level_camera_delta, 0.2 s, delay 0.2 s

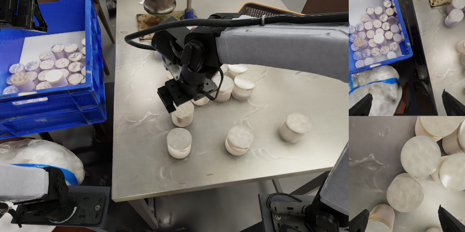R 14 462 359, -14 96 25, 87 -1 50, 91. L -316 252 388, 1 86 51, 100 2 -6, 92. Camera 565, -2 83 55, 100 3 0

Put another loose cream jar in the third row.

R498485495503499501501 L500500500500500500500
